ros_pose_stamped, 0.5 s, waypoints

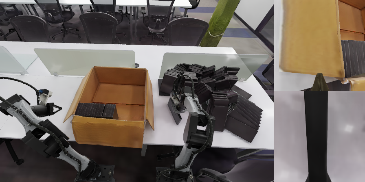R 391 -280 72, 22 6 -97, 26 -97 0, 14. L 287 455 231, 57 -38 -73, -3 -90 43, 0. Camera -88 -11 890, 63 2 -78, 4 -100 1
right_pose: {position: {x: 0.3911, y: -0.2797, z: 0.0717}, orientation: {x: -0.984, y: -0.131, z: -0.116, w: 0.017}}
right_gripper: {position: 0.0144}
left_pose: {position: {x: 0.2869, y: 0.4553, z: 0.2312}, orientation: {x: 0.930, y: 0.050, z: 0.293, w: 0.218}}
left_gripper: {position: 0.0000}

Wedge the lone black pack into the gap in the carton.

right_pose: {position: {x: 0.3817, y: -0.2750, z: 0.1576}, orientation: {x: -0.973, y: -0.191, z: -0.131, w: 0.019}}
right_gripper: {position: 0.0000}
left_pose: {position: {x: 0.2869, y: 0.4553, z: 0.2311}, orientation: {x: 0.930, y: 0.050, z: 0.293, w: 0.218}}
